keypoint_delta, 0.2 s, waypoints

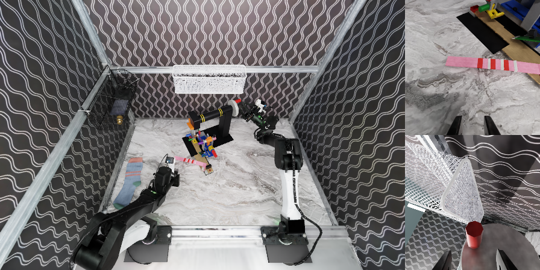R 230 654 746, -72 -35 60, -16 93 34, 44. L -150 820 413, 18 57 80, 98 -5 -18, 23. Camera 900, 0 78 63, 100 0 0

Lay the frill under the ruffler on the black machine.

R500499499499504503501495500 L553500511501491504510492503
